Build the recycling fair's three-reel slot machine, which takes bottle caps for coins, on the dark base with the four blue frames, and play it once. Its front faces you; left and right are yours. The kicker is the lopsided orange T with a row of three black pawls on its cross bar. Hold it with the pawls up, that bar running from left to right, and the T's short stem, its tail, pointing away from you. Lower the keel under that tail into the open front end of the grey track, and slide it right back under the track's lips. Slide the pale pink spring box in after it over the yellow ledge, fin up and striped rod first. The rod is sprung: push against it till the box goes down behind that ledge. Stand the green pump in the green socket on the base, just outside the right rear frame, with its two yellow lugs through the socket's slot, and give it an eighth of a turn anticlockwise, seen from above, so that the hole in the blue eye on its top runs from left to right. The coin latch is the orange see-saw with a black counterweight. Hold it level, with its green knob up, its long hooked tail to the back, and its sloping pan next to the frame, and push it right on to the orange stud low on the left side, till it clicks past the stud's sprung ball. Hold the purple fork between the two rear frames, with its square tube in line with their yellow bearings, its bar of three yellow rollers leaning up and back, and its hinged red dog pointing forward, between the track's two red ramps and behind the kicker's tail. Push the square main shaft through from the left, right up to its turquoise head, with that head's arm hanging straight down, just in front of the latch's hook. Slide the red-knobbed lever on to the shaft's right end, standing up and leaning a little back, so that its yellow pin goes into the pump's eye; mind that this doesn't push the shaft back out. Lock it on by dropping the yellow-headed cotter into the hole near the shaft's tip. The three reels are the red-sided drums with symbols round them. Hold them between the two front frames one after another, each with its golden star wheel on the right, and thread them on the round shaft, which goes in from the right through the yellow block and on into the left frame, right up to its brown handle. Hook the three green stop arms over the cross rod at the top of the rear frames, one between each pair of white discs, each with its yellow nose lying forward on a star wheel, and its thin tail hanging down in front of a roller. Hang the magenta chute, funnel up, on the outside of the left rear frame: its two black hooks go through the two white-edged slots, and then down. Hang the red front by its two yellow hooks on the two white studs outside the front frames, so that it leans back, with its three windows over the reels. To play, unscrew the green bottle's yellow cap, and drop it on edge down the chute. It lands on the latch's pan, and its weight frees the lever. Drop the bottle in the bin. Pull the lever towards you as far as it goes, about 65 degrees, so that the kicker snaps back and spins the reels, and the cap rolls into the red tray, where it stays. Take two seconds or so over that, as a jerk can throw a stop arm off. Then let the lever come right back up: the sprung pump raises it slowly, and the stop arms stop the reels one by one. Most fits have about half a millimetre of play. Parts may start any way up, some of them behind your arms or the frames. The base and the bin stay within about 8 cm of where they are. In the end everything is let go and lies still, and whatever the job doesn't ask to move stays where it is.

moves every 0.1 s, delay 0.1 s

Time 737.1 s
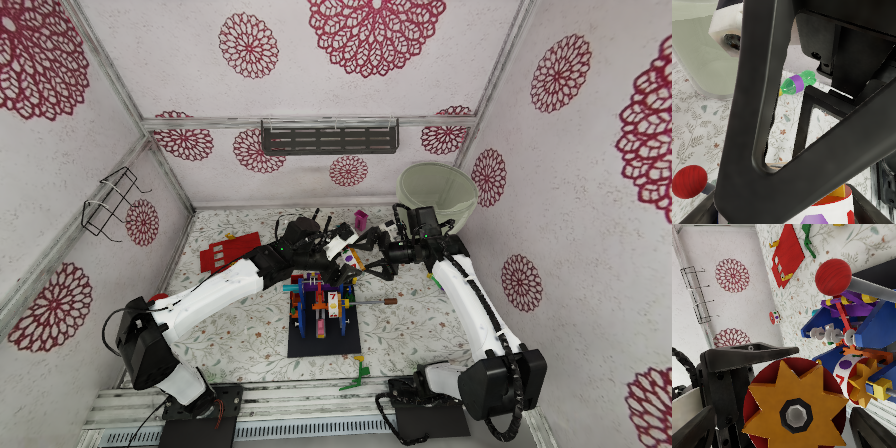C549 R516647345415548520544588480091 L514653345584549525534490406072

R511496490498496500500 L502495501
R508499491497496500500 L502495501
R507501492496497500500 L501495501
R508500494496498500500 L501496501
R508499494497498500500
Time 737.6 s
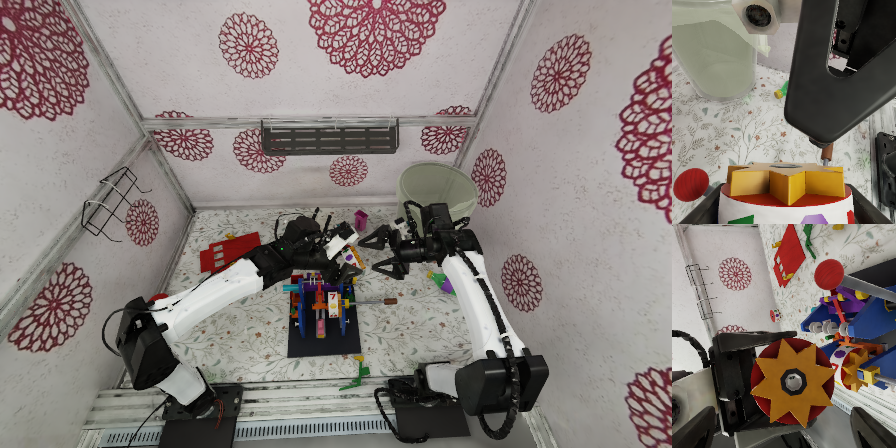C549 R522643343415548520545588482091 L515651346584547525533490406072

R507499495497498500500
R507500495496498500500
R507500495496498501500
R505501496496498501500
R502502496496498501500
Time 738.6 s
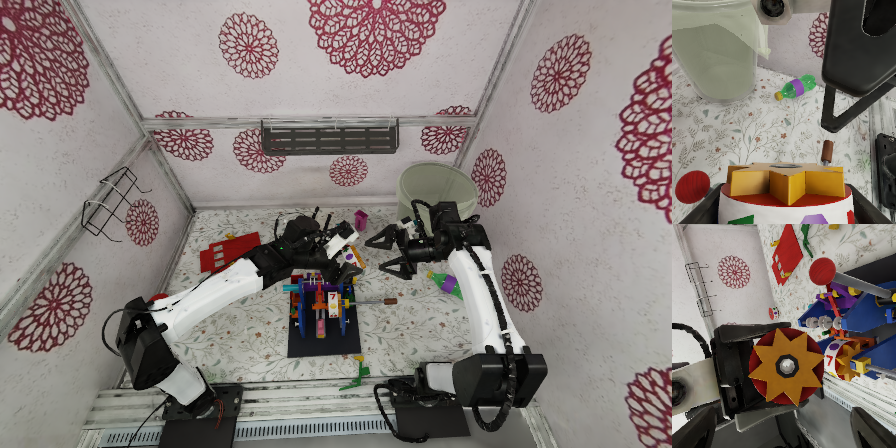C549 R525642342415548519545587482091 L515651346584547525533490406072

hold
hold
hold
hold
hold
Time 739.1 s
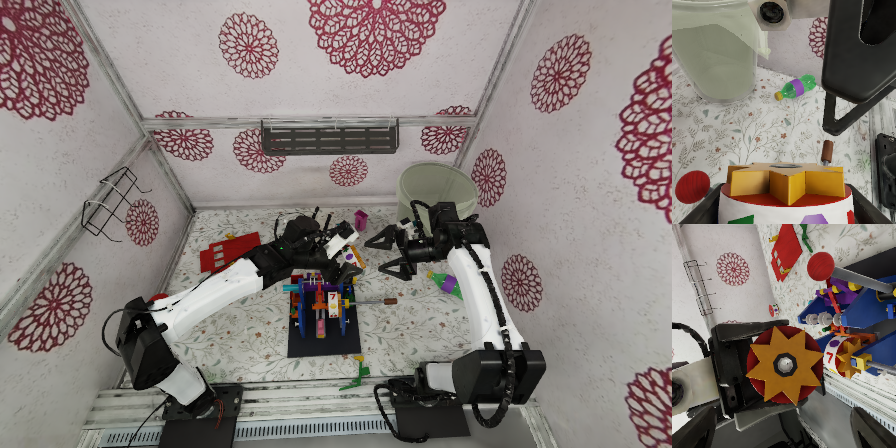C549 R525642342414548517545587480091 L515651346585547525533490406072

hold
R501503499503498497500 L494498496501502503500
R502505498505496495500 L487494493502503506500
R504509496510492490489 L477495485504506511500
R506513494513489486489 L467497477506508516500
R508517493515487482482 L460507473507510519500
R509519492516487480488 L457516472507511521500
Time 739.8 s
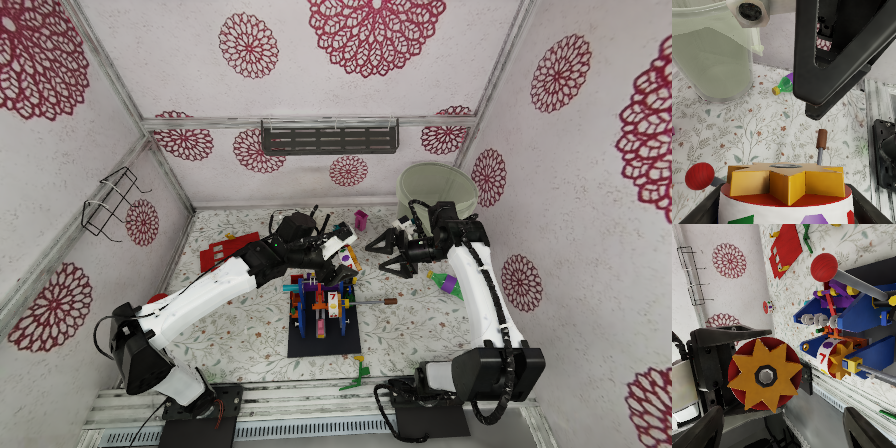C549 R526643341415551516550586492078 L511647341583552523528498404072

R510520491517486480481 L457529472506511523500
R510521491517486479487 L457538472506511524500
R509516493513490483493 L466537479503507520500
R509515492512490484488 L467546481503506520500
R509514491513491484488 L468552482503505520500
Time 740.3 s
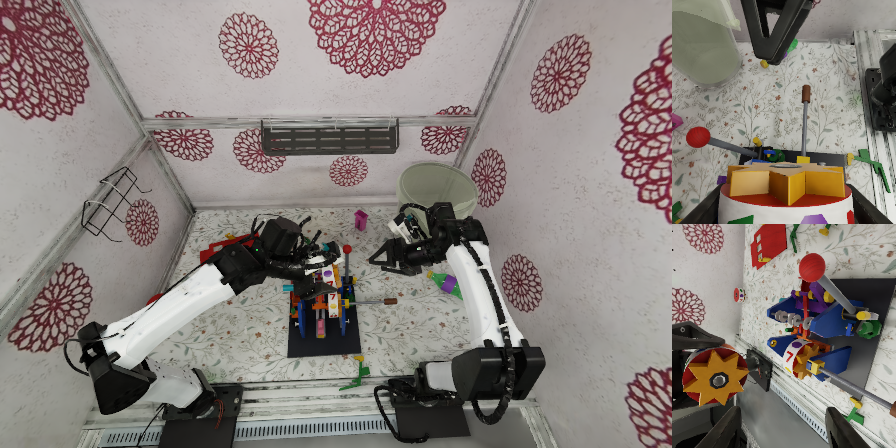C549 R528648339423562514564575517055 L499648331575563518513513402072

R508514491512491485493 L469553483502505520500
R509516490513490483487 L476541488501503516500
R510520491514489482487 L484527494500501511500
R512523491515488480493 L488522496499499509500
R513522492517487479500 L489521496498499508500
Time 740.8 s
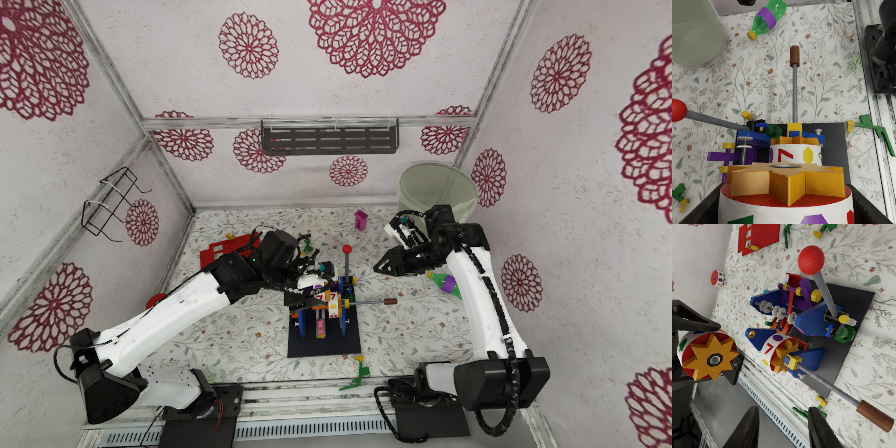C549 R530651336431571516570560539034 L493657328568571517505519402072

R513521494519487479500 L489521496497499508500
R513521495519486478500 L489521496497499508500
R514521496519487478500 L491518497497499507500
R514520498519487478500 L493512498498499504500
R515520498519488479500 L497506499
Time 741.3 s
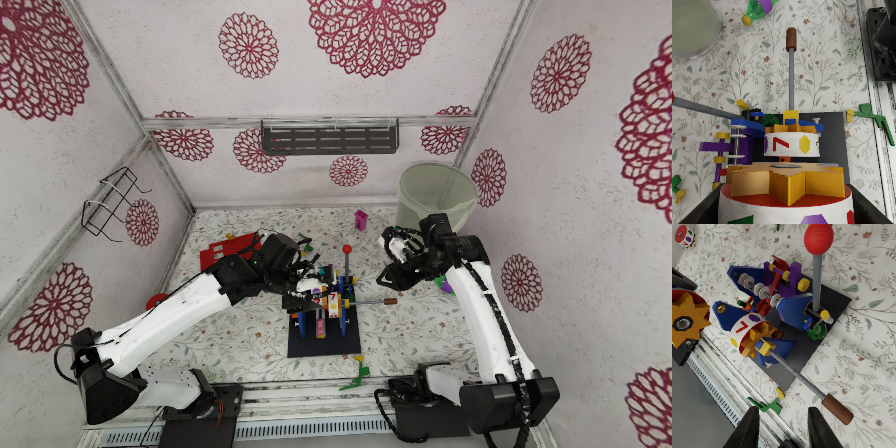C549 R533657332442579521570534563034 L491662327564575516505517402072

R515520499520488479500 L499502499
R515519500520488479500
R515518501520488479500 L500498500
R515517502520488479500 L501498500
R515517502521488479500
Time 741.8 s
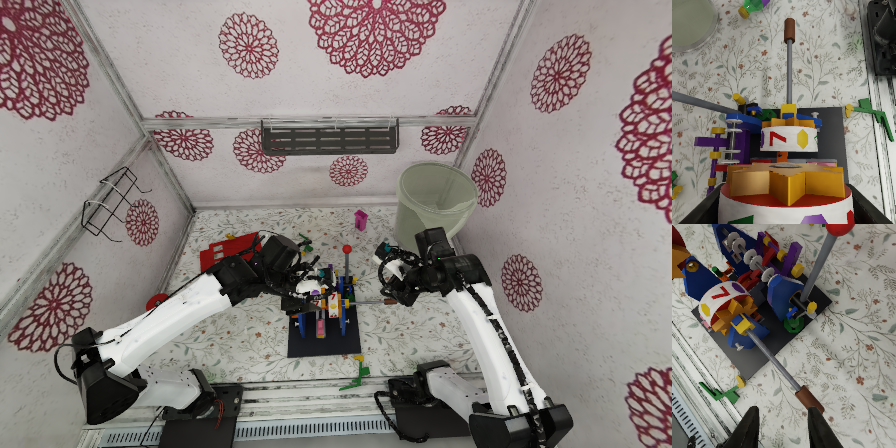C549 R536662329453583529560505580033 L490662326563576516505517402072

R515517503521489479500
R515516503521489479500
R515515505521489479500
R515515506521490479500
R515514506521490479500
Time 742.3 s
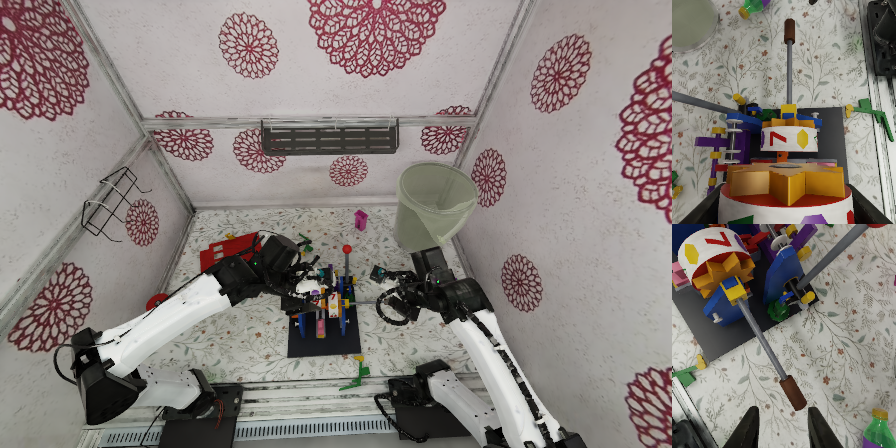C549 R539668326463584541541476588033 L490662326563576516505517402072

R515513506521490480500
R516512507522490480500
R515511507522491480500
R512508509517495485500
R511505509516496486500
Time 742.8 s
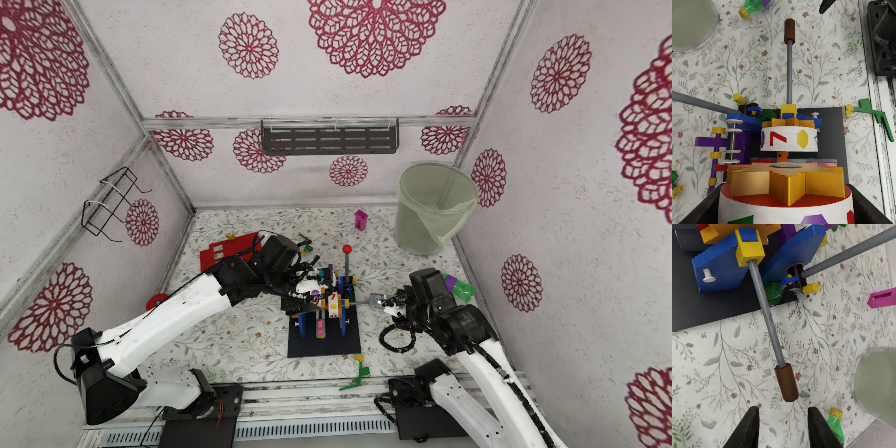C549 R542673324469579552518451585033 L490662326563576516505517402072

R512504510516497488500
R511505507516496487500
R511505507516496488500
R510505507516496488500
R511505508516496488500
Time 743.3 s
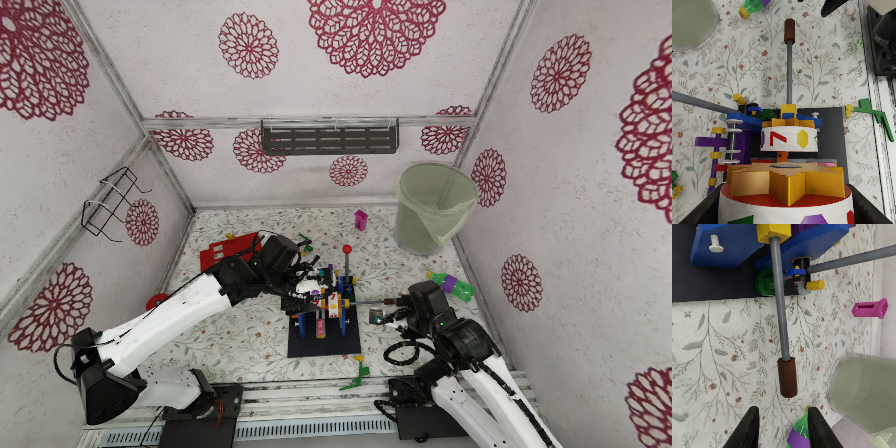C549 R544675323472575559504439579033 L490662326563576516505517402072

R509502508513498491500
R507499510510501494500
R506497511508503496500
R505498510507504497500
R505499510506505498500
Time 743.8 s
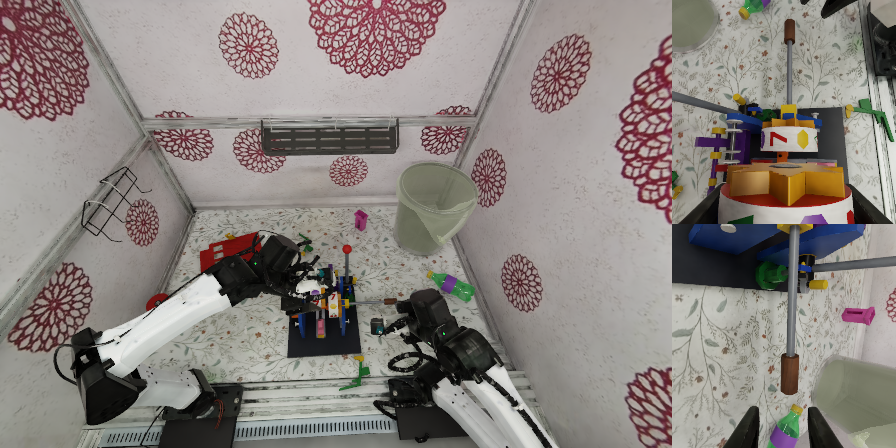C549 R545676323473572564494433574033 L490662326563576516505517402072

R505499509506505499500
R505498508505505500500
R503497506503504500500
R502497504502503501500
R501499502
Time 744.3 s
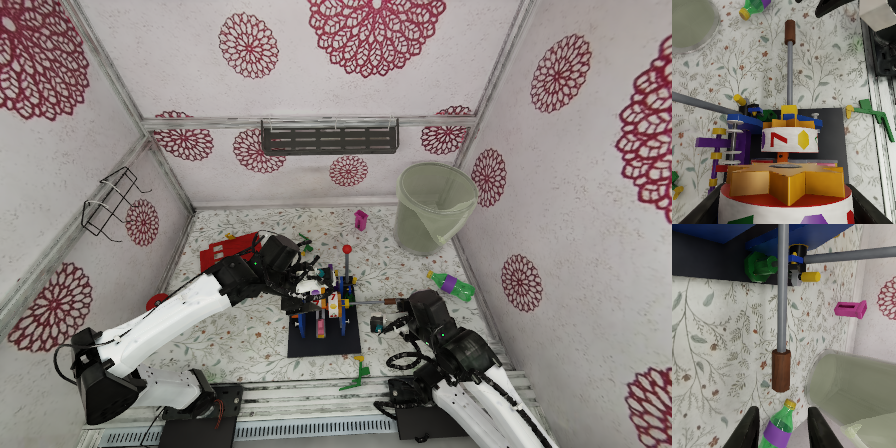C549 R546676325476569568495429570033 L490662326563576516505517402072

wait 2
R500502499
R500502499
R500502499
R499501499
hold
R499505502
R500509506
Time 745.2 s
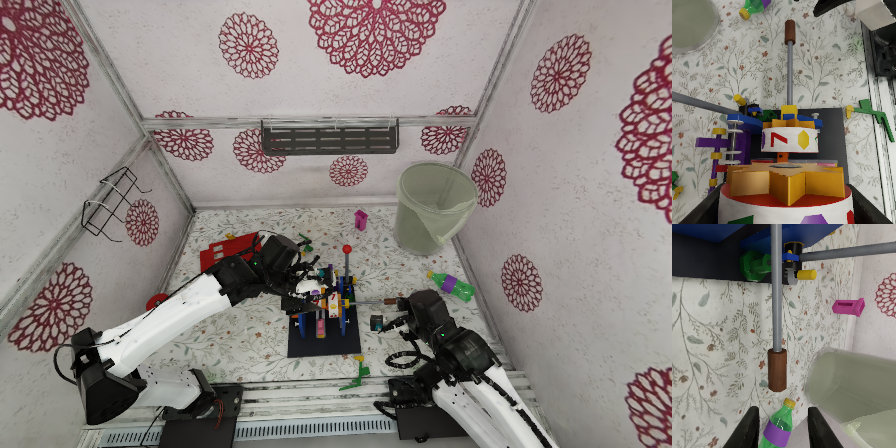C549 R546676325477569569496429570033 L490662326563576516505517402072

R499514511
R497514514
R495512515
R494506511501497500500
R494503510502497500500
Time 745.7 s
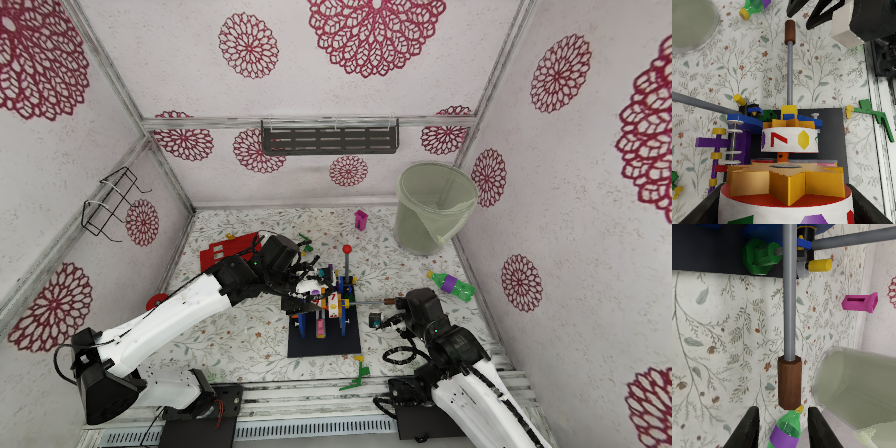C549 R547682329479571568497430572033 L490662326563576516505517402072

R494502509502497501500
R495504508
R496505508
R496505508
R496505508
